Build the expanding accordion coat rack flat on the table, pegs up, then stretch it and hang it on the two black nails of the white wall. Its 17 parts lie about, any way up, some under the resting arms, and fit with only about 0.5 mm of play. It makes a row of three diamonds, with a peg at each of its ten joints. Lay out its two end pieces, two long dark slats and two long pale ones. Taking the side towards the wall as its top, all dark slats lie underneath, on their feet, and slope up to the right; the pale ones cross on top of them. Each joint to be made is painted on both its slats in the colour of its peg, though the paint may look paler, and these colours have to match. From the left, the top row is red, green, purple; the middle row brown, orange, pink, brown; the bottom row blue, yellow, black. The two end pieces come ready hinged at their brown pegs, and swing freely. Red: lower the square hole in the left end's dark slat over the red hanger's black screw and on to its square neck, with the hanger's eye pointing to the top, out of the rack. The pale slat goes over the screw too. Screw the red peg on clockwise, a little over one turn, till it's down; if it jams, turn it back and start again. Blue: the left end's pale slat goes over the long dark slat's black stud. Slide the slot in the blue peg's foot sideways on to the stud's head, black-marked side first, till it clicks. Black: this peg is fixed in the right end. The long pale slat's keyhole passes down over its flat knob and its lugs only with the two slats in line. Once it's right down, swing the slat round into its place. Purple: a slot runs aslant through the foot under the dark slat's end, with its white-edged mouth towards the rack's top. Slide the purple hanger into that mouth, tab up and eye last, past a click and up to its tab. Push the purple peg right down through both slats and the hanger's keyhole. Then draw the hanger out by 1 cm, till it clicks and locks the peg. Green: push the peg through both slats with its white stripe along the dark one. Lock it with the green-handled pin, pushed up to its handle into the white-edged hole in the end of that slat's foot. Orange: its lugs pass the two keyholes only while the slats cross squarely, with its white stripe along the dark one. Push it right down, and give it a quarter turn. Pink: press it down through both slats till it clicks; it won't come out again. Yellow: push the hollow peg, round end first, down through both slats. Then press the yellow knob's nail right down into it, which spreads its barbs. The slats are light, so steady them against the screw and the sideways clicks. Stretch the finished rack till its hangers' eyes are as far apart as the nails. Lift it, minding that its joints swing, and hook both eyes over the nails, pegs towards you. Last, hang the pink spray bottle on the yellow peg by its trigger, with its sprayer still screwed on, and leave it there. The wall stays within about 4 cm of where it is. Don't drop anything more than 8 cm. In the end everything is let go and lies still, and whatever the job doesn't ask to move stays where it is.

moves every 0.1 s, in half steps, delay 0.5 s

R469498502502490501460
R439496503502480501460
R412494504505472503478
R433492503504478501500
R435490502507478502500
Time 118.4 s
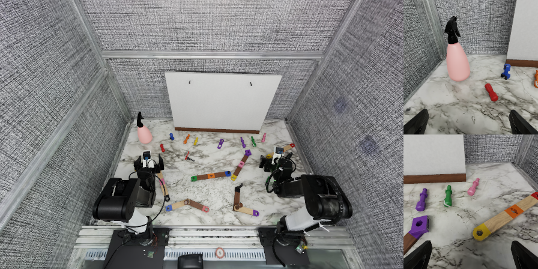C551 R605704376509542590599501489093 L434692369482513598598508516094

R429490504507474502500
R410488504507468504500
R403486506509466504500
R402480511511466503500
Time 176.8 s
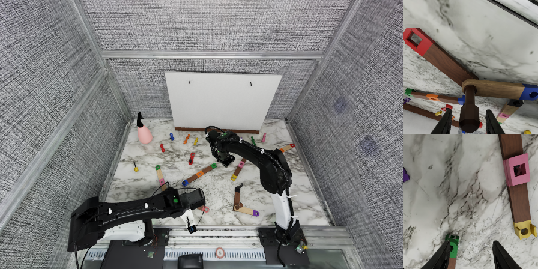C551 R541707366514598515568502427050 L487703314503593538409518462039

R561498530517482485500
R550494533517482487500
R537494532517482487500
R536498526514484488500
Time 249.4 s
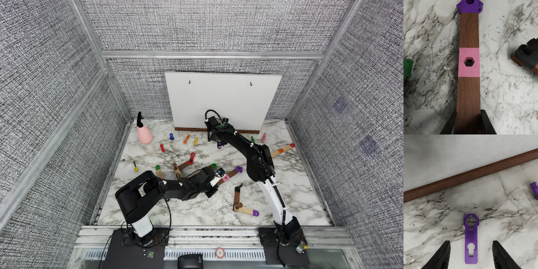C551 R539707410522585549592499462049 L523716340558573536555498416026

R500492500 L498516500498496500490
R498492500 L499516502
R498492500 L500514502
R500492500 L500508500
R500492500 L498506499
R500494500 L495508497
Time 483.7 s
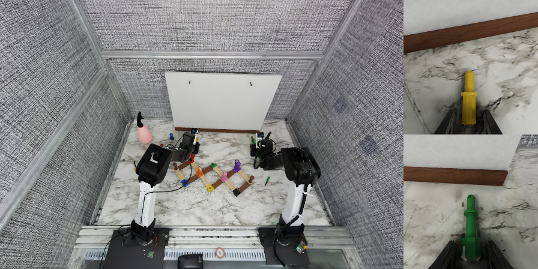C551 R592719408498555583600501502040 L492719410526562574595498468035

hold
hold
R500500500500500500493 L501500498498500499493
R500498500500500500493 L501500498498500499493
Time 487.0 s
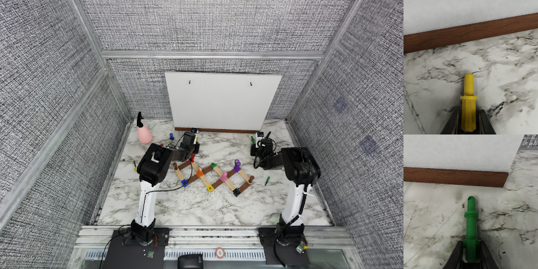C551 R592719408498556583600500503019 L492719410525563574595498469025

hold
L501502504
hold
hold
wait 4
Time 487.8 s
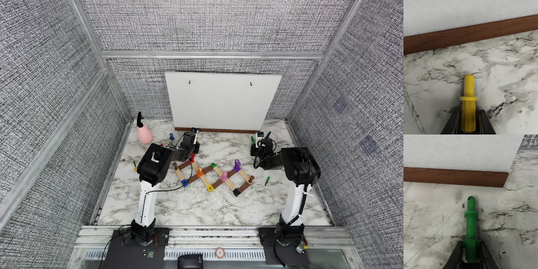C551 R592719408498556583600500503019 L492719411525562574595498469025

hold
hold
L500500498500500500493
L500500498500500500493
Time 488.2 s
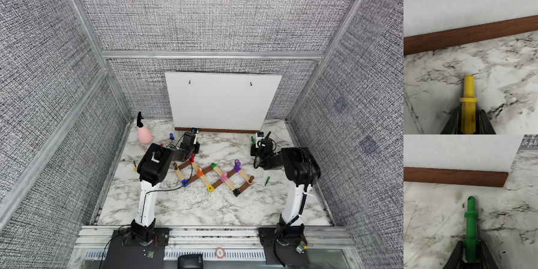C551 R592719408498556583600500503019 L492719411526562574595498469025

L500500498500500500487
L500500498498500500489
L500502498498500500491
L498500499498500500495
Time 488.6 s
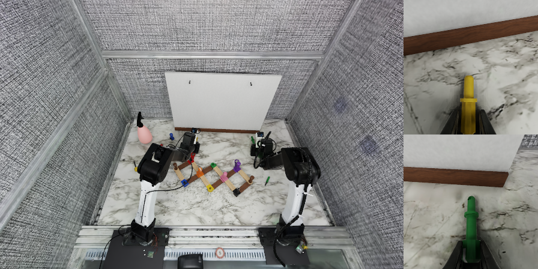C551 R592719408498556583600500503019 L492719411526561575595497469023

L500500498498500500495
L500502498498500500495
hold
hold
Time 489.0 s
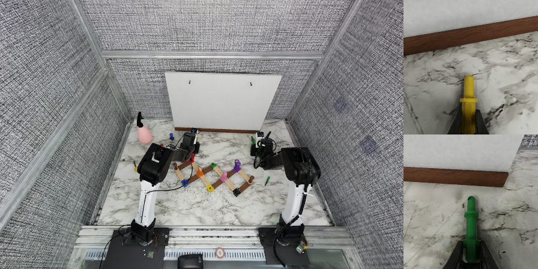C551 R592719408498556583600500503019 L492719411526561575595497469014

hold
L500474498
L500446498
L503420489497504505490
L508394482500506508490
L512388491506508507490
R500472500 L517392487508516515490
R500446500 L519410479505522526490
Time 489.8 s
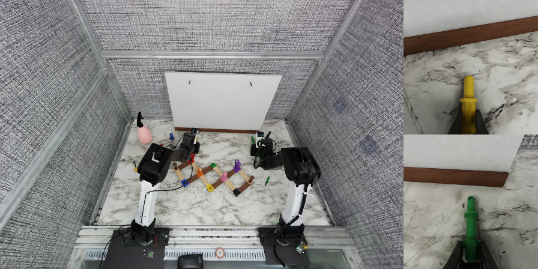C551 R592719408498556583600500503019 L492719411525562574595497470014

R484434494495500512490 L518428464501528535490
R468438490489500521490 L520434458500532539490
R451466477477500533490 L518438456500534541490
R443494463467500539490 L516440457502534541490
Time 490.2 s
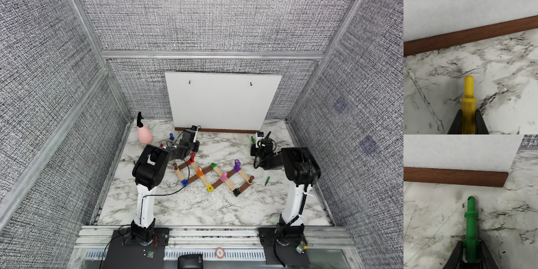C551 R592719408498556583600500503019 L492712407524567571595499468014

R433510455460502543490 L514444457502534541490
R430512452458504544490 L513446455502534541490
R430506454458506544490 L516446457504536540490
R433502455459508541490 L514446457504536540490
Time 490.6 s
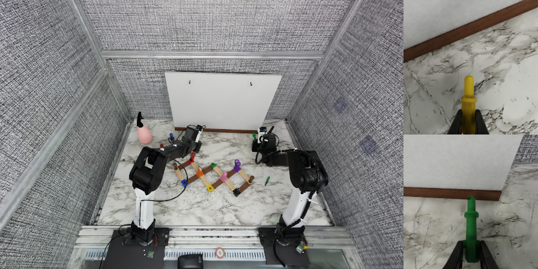C551 R591705408495556583600507502019 L495706400522575563587513453014

R435500455457510540490 L514446459506536540490
R434500453457510540490 L512446460506536538490
R434500453454512539490 L512446460506538538490
R436500450454514537490 L512446460506538538490
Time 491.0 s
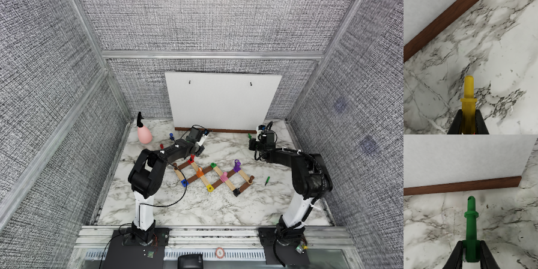C551 R581705403483567572596527498019 L497705392517582555574527438014

R436500450453514533490 L513446462505538536490
R437498448452516531490 L513446462505538536490
R437498448450516529490 L511448462505538536490
R439500447449518527490 L510448460505538536490
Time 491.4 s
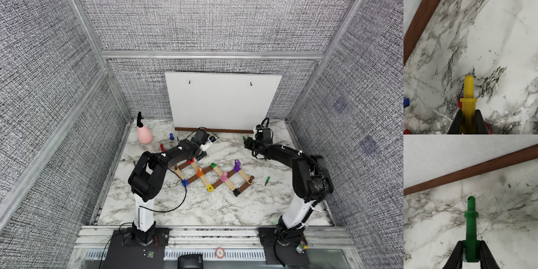C551 R572703398473574562590542489019 L499703385511586550557536426014

R439504447447518526490 L510448460505538536490
R441512447444520523490 L510448460505538534490
R440520445441520521490 L508448461505538534490
R442528445439520518490 L508450461505538534490
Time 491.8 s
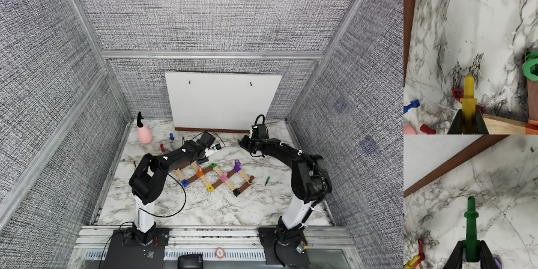C551 R561700392463580548580553472019 L502702377503589545531542415014

R444534442436522514490 L508450461505540534490
R444530442435522513490 L509452463505540534490
R444528442435522511490 L507452463505540534490
R445526440434524509490 L507452463505538534490
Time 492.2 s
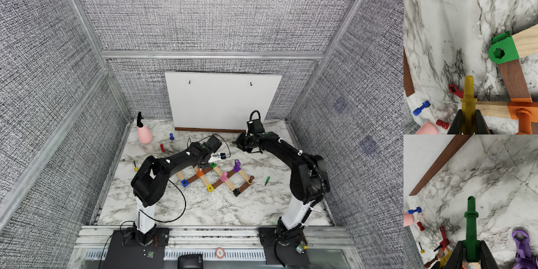C551 R552694387456582537569557456019 L505700369495590543506543410014

R447526439436524506490 L507452463505538534490
R447526439435524504490 L507454461503538534490
R447526439434524500490 L507458461503538536490
R450526441434526498490 L505462462501540537490
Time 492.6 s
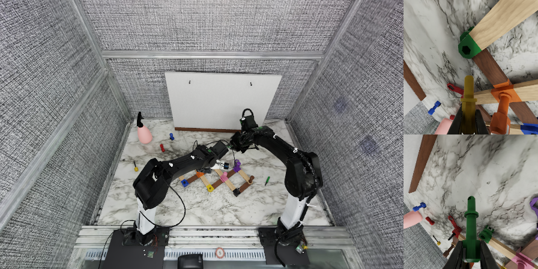C551 R542692381451584521559550437019 L507699362487590543480540410014

R451528438433526497490 L505466462501540537490
R453528436433526495490 L503470462500538539490
R457542439436524492490 L503472462500538539490
R463554443440522491490 L505476462500538541490
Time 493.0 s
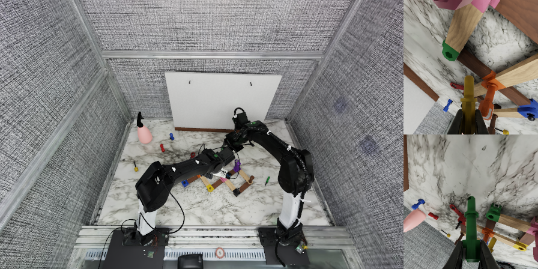C551 R533689376447585507549537421019 L510696356481587545457534416014

R480556454452516490490 L502484460499540544490
R491548465465510491490 L500490461499540544490
R499536473475504492490 L500492461499538544490
R500530477480502495490 L501494463499538544490
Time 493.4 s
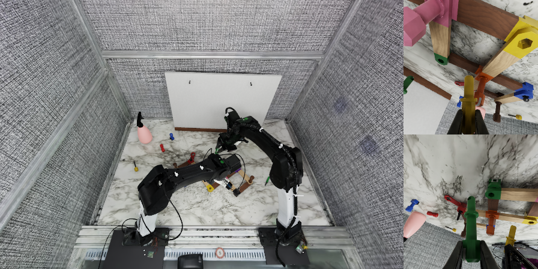C551 R524687371446584494539519410019 L513693349477584548437524426014

R499530480482500494490 L499506471501528535490
R499532482482500494490 L497512480502518524490
R500530484486500493490 L495516489502510516490
R500520485491498496490 L492518492502506514490
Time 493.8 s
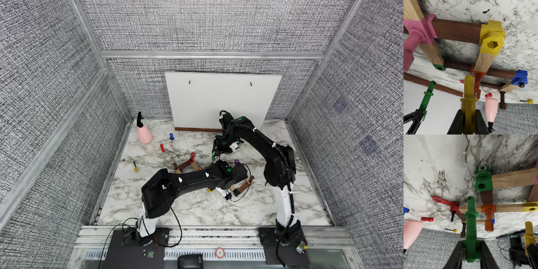C551 R521690368446583487533507406019 L515692342472581552422513438014

R499508490 L494518493503506512490
R500502494 L496518493502504508490
L498516492502504508490
L499516494501504506490
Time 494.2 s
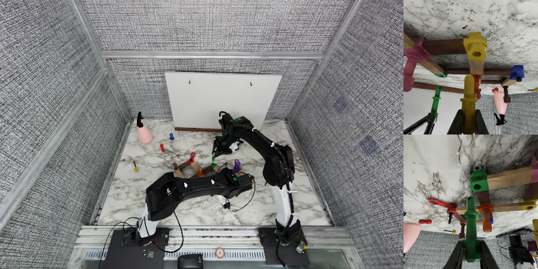C551 R521692366447583483533502405019 L517694337469578555414502449014

L499514494503504505490
L497510495503502505490
L498504499503502505490
L496502499503502505490
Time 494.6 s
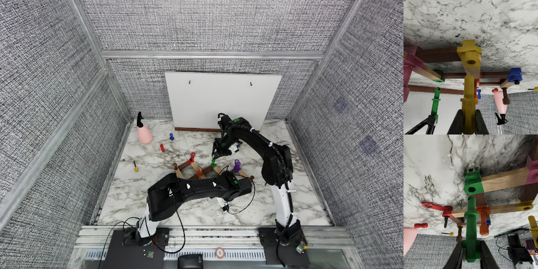C551 R521693365448583481533498406019 L516697336468577555413499450014

L496500501503502505490
L494500501503502505490
L494500500503502505490
L494500500
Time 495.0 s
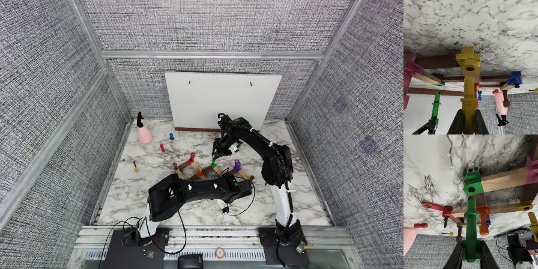C551 R521693365448583480533498406019 L517699335468577555413498451014

hold
hold
hold
hold
hold
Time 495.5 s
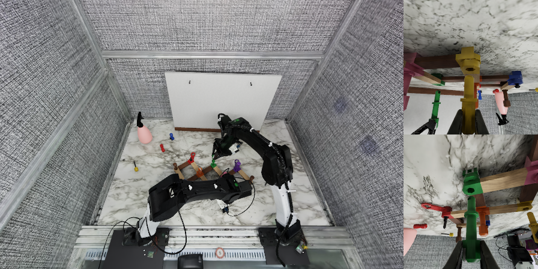C551 R521693365448583480533498406019 L516699335467576556412498452014

L498504500
L496506501
L496510501
L497510503
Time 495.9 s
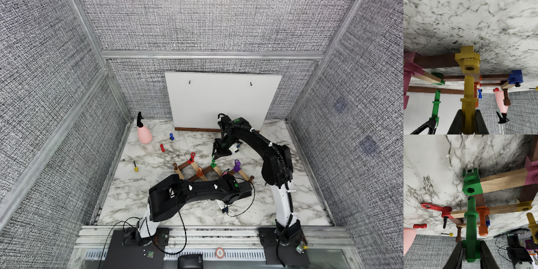C551 R521693365448583480533498406019 L516699335467575557412498452014

L501506504
L503502505
L505500505
L505500505
L503500505
L503500505
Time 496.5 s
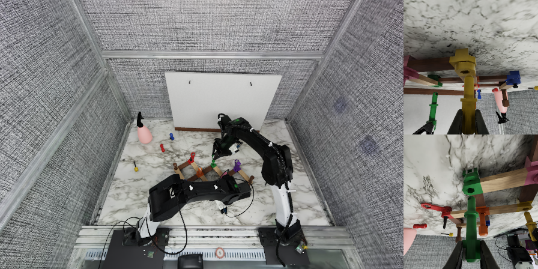C551 R521693365448583480533498406019 L515700335466575556412496452014

L503500503
hold
hold
hold
hold
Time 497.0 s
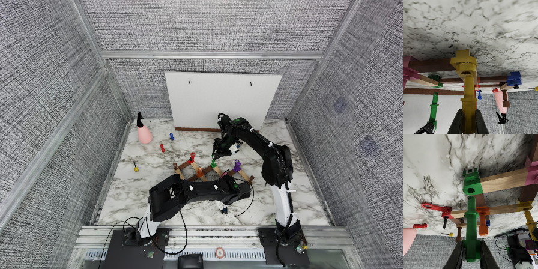C551 R521693365448583480533498406019 L516701335467575557412497452014

L500500502
L501500504
L501502504
L501504506500498500490
L501504506
L501506504498498500490
L503504503
L505504503498498500490
L505504503
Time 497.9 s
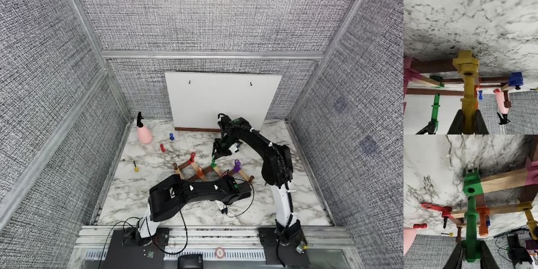C551 R521693365448583480533498406019 L516701335467575557412497453014

L505502503
L502496501
L502494501
L502494501
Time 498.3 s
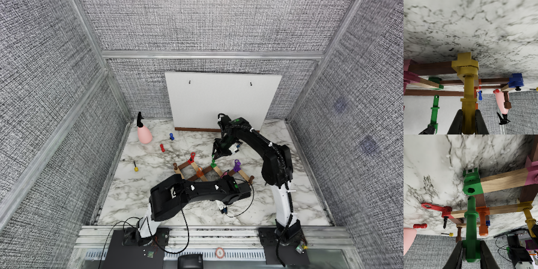C551 R521693365448583480533498406019 L516702335466575557412496452014

L502494501
L502494501
L500496500
hold
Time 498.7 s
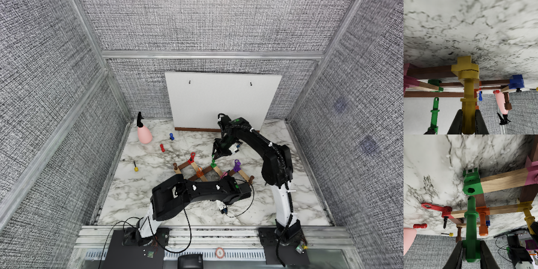C551 R521693365448583480533498406019 L516703336465575556412495452014

hold
hold
hold
hold
hold
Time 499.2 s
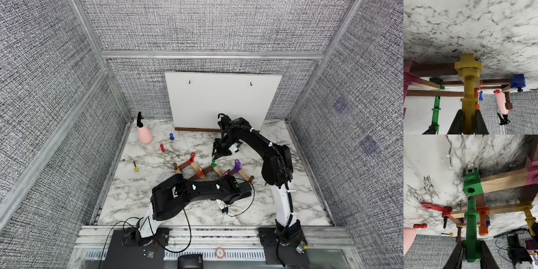C551 R521693365448583480533498406019 L517702336466575557412496452014

hold
L500500498
L499500496
L499502494500502502490
L499504494
L499506494
L499508496499500504490
L499510496
L499512496
L501514496
L501512496
L501512496
L501510496
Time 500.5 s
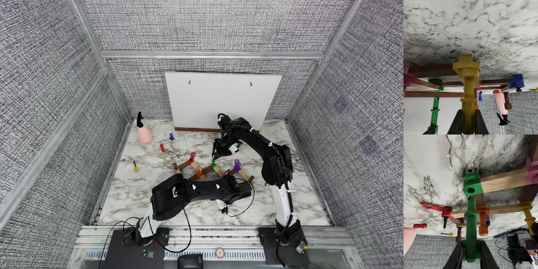C551 R521693365448583480533498406019 L516703336465575556412495452014

L501510496
L501508498
L500506498
hold
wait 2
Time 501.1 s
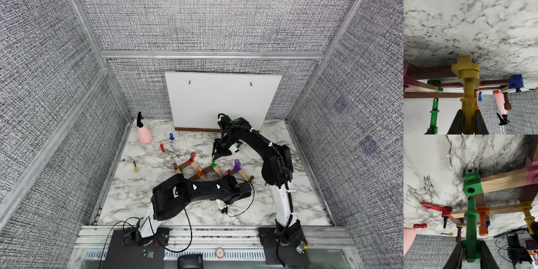C551 R521693365448583480533498406019 L516703336464575555413494452014

L502504500
L503506497500502502490
L504508499
L502512500499502504490
L502510500
L502510500
L502506500
hold
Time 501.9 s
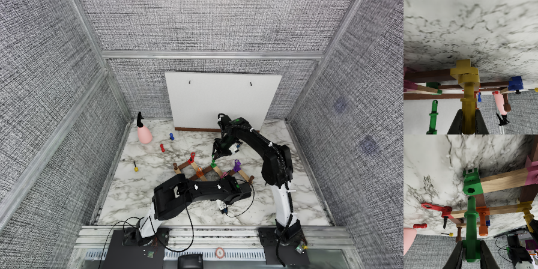C551 R521693365448583480533498406019 L516704335463575555413493452014

hold
hold
L502504500502502500490
L500504498503500497490
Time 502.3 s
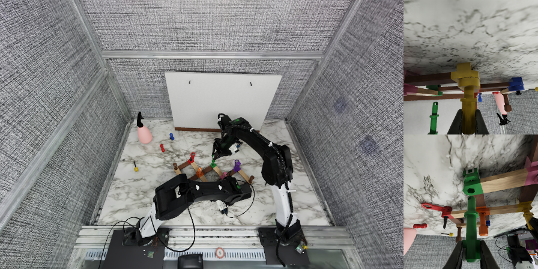C551 R521693365448583480533498406019 L516705335463574555413492452014

L500506498
L500510498505500495490
L500512498505500495490
L500512498503500495490
L500510500
L500510500
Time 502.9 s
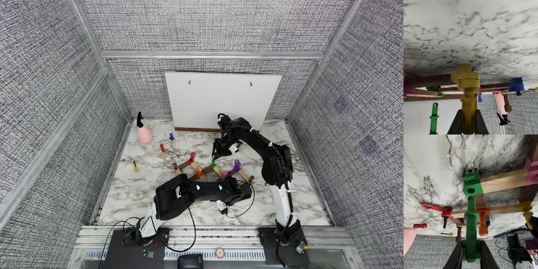C551 R521693365448583480533498406019 L516706335463574556413492452014

L500508500
L500506500
L500504500
L500504500
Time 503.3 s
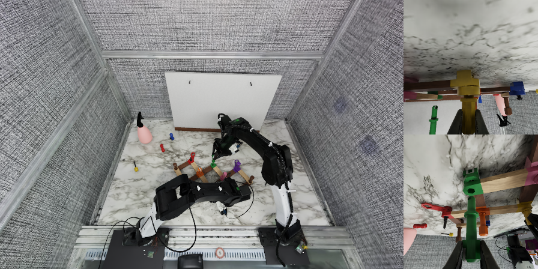C551 R521693365448583480533498406019 L516708335463574556413493452014

L500504500
L500504500
L502504500
hold
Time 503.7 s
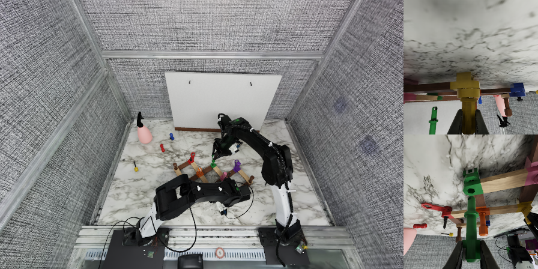C551 R521693365448583480533498406019 L516708335464574556413493452014

hold
hold
hold
hold
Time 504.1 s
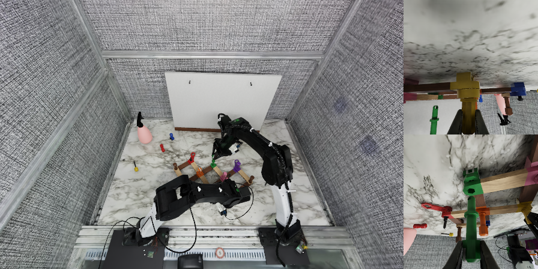C551 R521693365448583480533498406019 L516708335464573558412494453014

hold
R498504500
R498510500
R498514500
R498516500
R496514501
R497512503
R496514501
R496514501
R498514500
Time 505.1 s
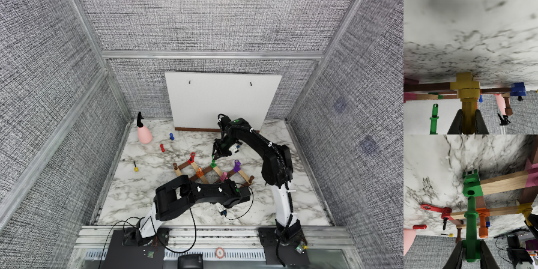C551 R521694365448583480533498406019 L516708335464573558412494453014

R496514501
R496510501
R498508500
R498506499
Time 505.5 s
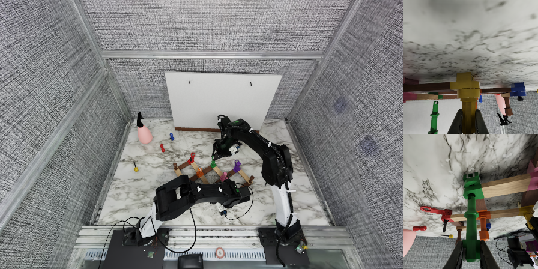C551 R521696365448583480533498406019 L516708335464573558412494453014

R498506499
R498506499
R498506499
R498504499
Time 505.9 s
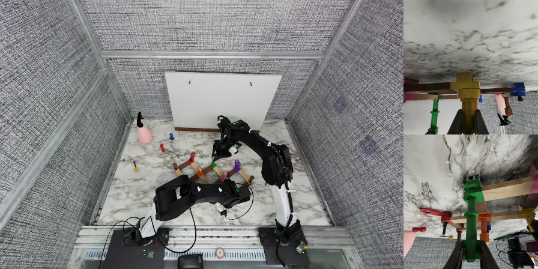C551 R521697365448583481533499406019 L516708335464573558412494453014

hold
hold
hold
hold
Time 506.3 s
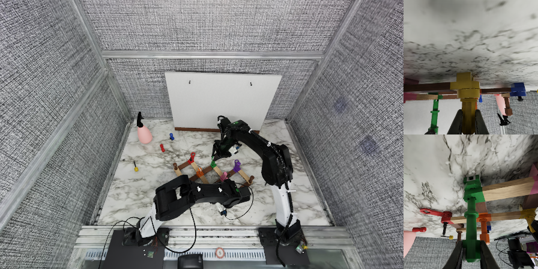C551 R521697365448583481533499406019 L516708335464573558412494453014

R500506500
R500508500
R502508500
R504506501
R508504500
R511502501
R515500500
R516498500
R514498497
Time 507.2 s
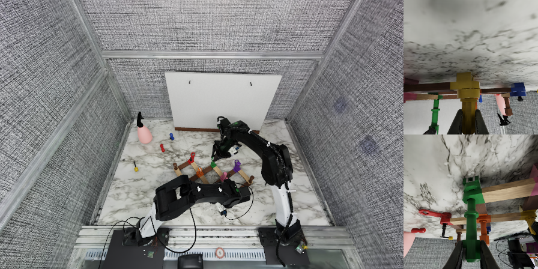C551 R520698365448583480534499406019 L516708335464573558412494453014

R514498497
R512498497
R512498497
R512498497
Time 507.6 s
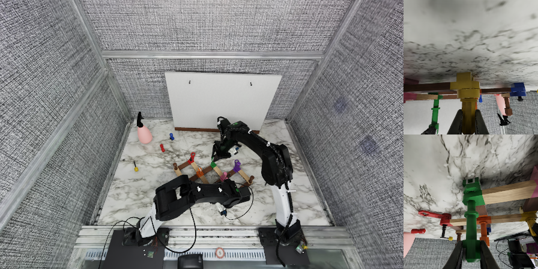C551 R521699365448583480533499406019 L516708335464573558412494453014

R512498497
R512498497
R512498497
R512498497
R509498496
R509498496
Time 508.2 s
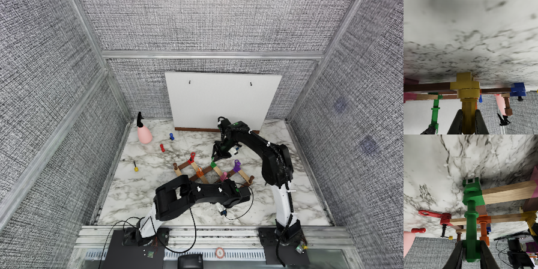C551 R521699365447583480534499406019 L516708335464573558412494453014

R508498498
R505498497
R505498497
R503498497
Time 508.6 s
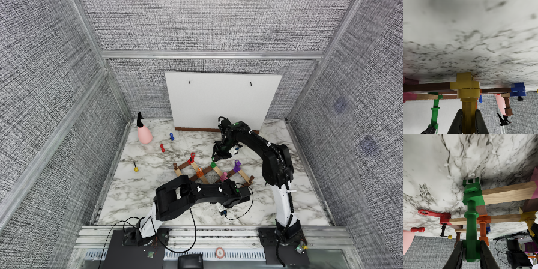C551 R521699365447582480535500406019 L516708335464573558412494453014

R503498497
hold
hold
hold
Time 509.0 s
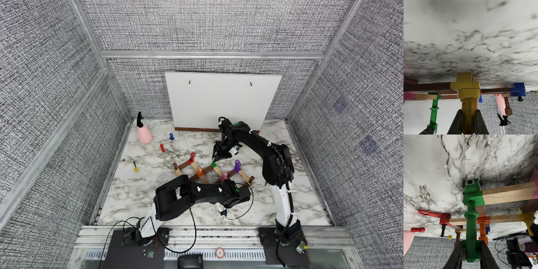C551 R522699365447583480534499406019 L516708335464573558412495452014

hold
hold
hold
R498496500
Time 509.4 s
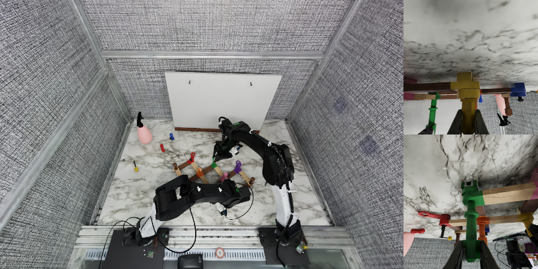C551 R522699365448583480534499406019 L516708335464573558412495452014

R500494500
R502494501
R505494503
R503494503
R499494504
R497494505
R497494505
